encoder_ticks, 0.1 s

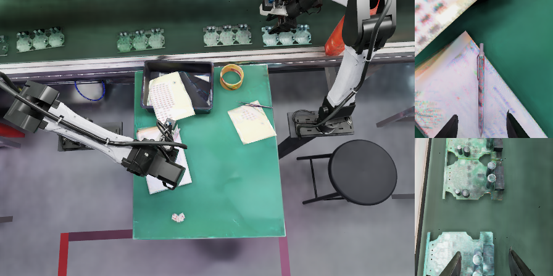R joints 8 116 79 -44 -33 -80, 384 -259 29, 6 57 -82, 100 0 7, 49. L joints -118 95 60 -56 -23 -92, -70 134 44, 36 -18 -92, -43 -90 1, 49. Camera -237 4 889, 23 0 -97, -6 -100 -1
2144,3367,2948,1548,1669,1138,49,707,3134,2734,1413,1784,997,49

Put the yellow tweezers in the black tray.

2147,3367,2945,1550,1676,1140,50,762,3153,2701,1475,1784,1061,50
